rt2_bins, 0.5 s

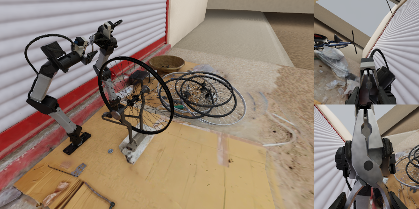R 132 35 648, 12 97 18, 80 1 -60, 58. L 170 30 698, 20 -94 29, -84 -1 54, 25. Camera 837 -520 887, -37 70 -61, 88 47 0

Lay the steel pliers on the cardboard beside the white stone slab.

0 128 128 128 128 128 128 209 129 128 128 128 126 129 123
